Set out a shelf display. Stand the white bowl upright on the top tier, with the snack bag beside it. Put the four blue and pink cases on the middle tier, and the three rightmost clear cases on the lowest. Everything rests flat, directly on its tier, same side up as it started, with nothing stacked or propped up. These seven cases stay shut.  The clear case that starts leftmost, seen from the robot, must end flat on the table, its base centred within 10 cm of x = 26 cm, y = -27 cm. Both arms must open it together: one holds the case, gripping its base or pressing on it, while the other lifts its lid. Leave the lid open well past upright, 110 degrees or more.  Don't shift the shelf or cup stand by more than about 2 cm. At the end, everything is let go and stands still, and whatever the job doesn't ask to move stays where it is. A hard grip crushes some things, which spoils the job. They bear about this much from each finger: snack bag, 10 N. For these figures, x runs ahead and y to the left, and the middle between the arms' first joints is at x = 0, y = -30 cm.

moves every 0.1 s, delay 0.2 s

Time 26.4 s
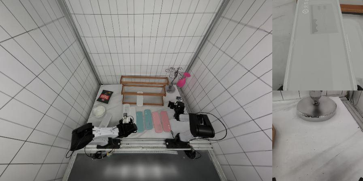C549 R610702384516541590598502482093 L482706337496554584600500505072

L509495507502507500490
L509495507502506500490
L508495506502505500490
L506495505502503499490
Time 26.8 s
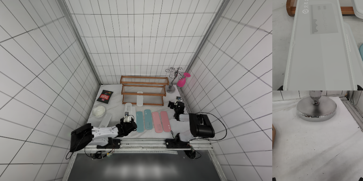C549 R610702384516541590598502482093 L484706339501554584600501498072

L504496503502502499490
L502497502
L501497502
L501498502
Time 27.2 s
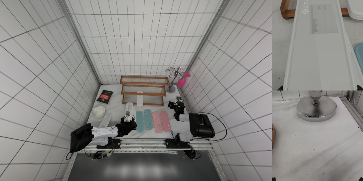C549 R610702384516541590598502482093 L485705339503554584600502495072

L500498502
L500498502
L499498501
L499498501
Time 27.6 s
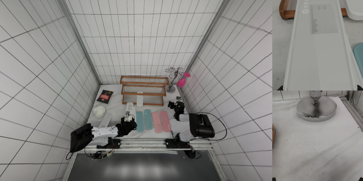C549 R610702384516541590598502482093 L486705340504553584600502494072

L499498501
L499498501
L499498501
L499498501
L500498501
L500498502
L500498502
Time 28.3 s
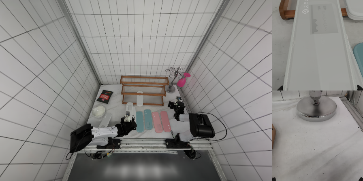C549 R610702384516541590598502482093 L486705340504553585600501494072

hold
hold
hold
L500500516
